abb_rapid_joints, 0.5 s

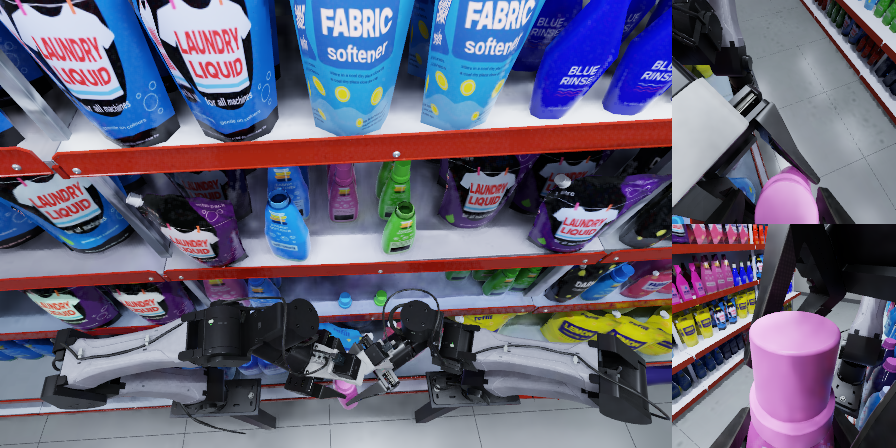R joints 68 52 24 19 -52 -9, -24 -1 243, -51 86 -9, 86 51 2, 50. L joints -83 64 72 -52 20 18, -18 -1 291, -26 -71 -66, -94 34 0, 49. Camera -136 -3 969, 54 1 -84, -3 -100 -3
T_ROB_R: MoveAbsJ [68.0,51.9,24.4,18.6,-51.6,-8.8], vmax, fine, tool0;
T_ROB_R: g_MoveTo 50.0;
T_ROB_L: MoveAbsJ [-83.4,63.9,72.3,-52.1,20.3,18.3], vmax, fine, tool0;
T_ROB_L: g_MoveTo 49.0;

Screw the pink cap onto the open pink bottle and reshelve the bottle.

T_ROB_R: MoveAbsJ [68.3,52.0,24.3,18.8,-50.3,-8.5], vmax, fine, tool0;
T_ROB_R: g_MoveTo 8.3;
T_ROB_L: MoveAbsJ [-80.8,62.0,75.3,-56.1,22.7,19.6], vmax, fine, tool0;
T_ROB_L: g_MoveTo 49.4;
